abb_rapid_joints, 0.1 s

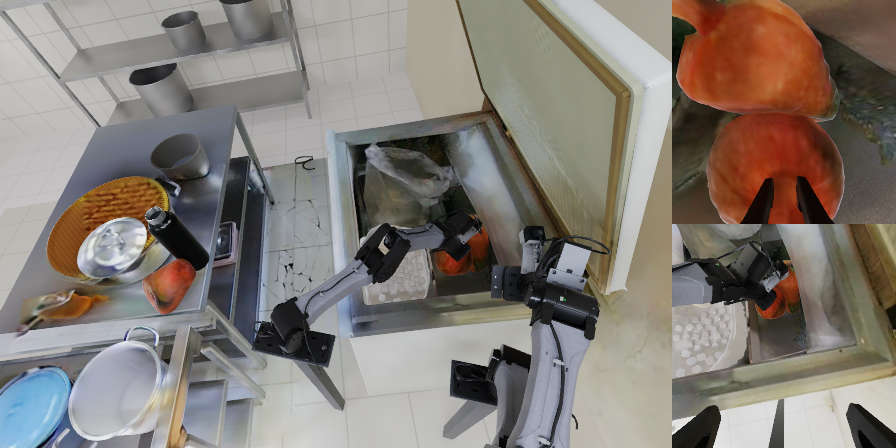R joints -13 36 44 -60 -12 -15, 193 -253 529, 63 8 -77, 12 -99 0, 92. L joints -41 182 148 -25 -1 2, 483 -170 157, 38 -32 -87, -68 -73 -3, 18. Camera -220 -49 1243, 55 25 -80, 24 -96 -14
T_ROB_R: MoveAbsJ [-12.9,35.5,43.7,-59.6,-11.8,-15.2], vmax, fine, tool0;
T_ROB_R: g_MoveTo 92.0;
T_ROB_L: MoveAbsJ [-41.2,182.1,148.0,-25.5,-0.5,2.1], vmax, fine, tool0;
T_ROB_L: g_MoveTo 17.9;

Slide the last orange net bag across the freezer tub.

T_ROB_L: MoveAbsJ [-41.4,179.5,146.9,-23.4,-0.6,2.2], vmax, fine, tool0;
T_ROB_L: g_MoveTo 0.0;
